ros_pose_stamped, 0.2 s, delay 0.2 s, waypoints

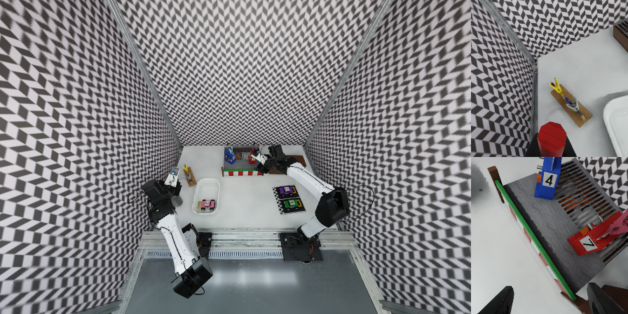R 392 -78 203, 49 51 -71, 83 -53 19, 64. L 250 395 272, 91 9 -41, -9 -91 -40, 14. Camera -112 59 896, 63 1 -77, 0 -100 -1
right_pose: {position: {x: 0.3921, y: -0.0779, z: 0.2032}, orientation: {x: -0.795, y: -0.472, z: -0.367, w: 0.101}}
right_gripper: {position: 0.0638}
left_pose: {position: {x: 0.2505, y: 0.3946, z: 0.2715}, orientation: {x: -0.825, y: 0.150, z: -0.524, w: 0.149}}
left_gripper: {position: 0.0141}

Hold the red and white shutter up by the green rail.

right_pose: {position: {x: 0.3881, y: -0.0658, z: 0.1930}, orientation: {x: -0.749, y: -0.590, z: -0.263, w: 0.145}}
left_pose: {position: {x: 0.2485, y: 0.3917, z: 0.3201}, orientation: {x: -0.836, y: 0.145, z: -0.511, w: 0.142}}
left_gripper: {position: 0.0000}
